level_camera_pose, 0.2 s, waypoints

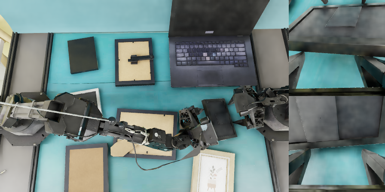R 334 810 178, -41 91 -6, -14 1 99, 65. L 222 786 148, 71 52 47, 37 28 -88, 65. Camera 830, 0 96 29, 100 0 0
R584703295459591494486501599065 L555697287571552547537528412065

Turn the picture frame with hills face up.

L556693287572551547538528412065
